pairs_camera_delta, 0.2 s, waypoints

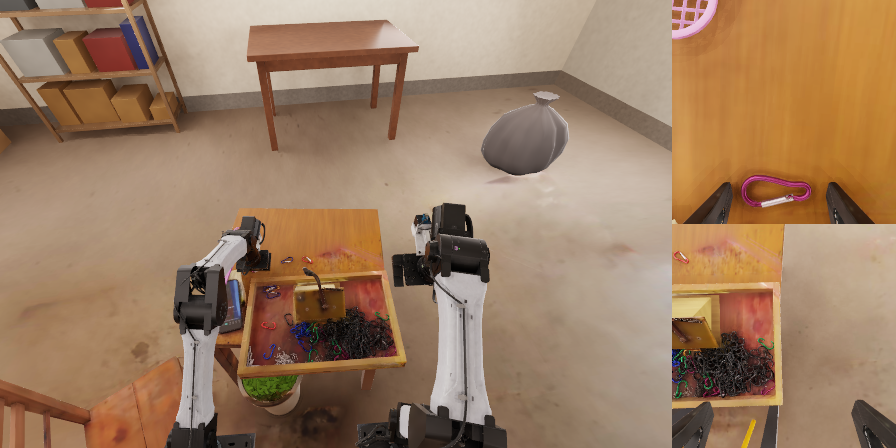R 189 113 690, -3 27 96, 100 -3 3, 95. L -280 157 1069, -3 46 89, 100 -2 5, 65. Camera 876, 0 -70 -72

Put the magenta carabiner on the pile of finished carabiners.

R: position x=+0 y=+0 z=+0 | L: position x=-1 y=+2 z=+5 rotation rx=-0.2 ry=-0.3 rz=-0.6 grip=+1
